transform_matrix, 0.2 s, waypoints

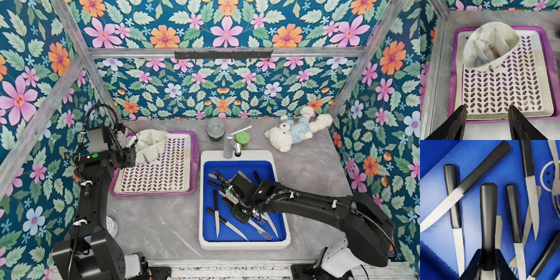R 209 -37 67, 21 21 -96, 75 -66 2, 15. L 368 372 217, 65 -2 -76, -2 -100 0, 50. Camera -109 70 892, 63 0 -78, -1 -100 -1
right matrix: 0.630 0.749 0.206 0.209 0.720 -0.662 0.206 -0.037 0.291 0.018 -0.957 0.067; gripper: 0.015
left matrix: 0.757 -0.025 0.653 0.368 -0.019 -1.000 -0.016 0.372 0.653 0.000 -0.758 0.217; gripper: 0.050

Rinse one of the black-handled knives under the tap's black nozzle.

right matrix: 0.464 0.820 0.333 0.238 0.778 -0.558 0.290 -0.040 0.424 0.125 -0.897 0.100; gripper: 0.000
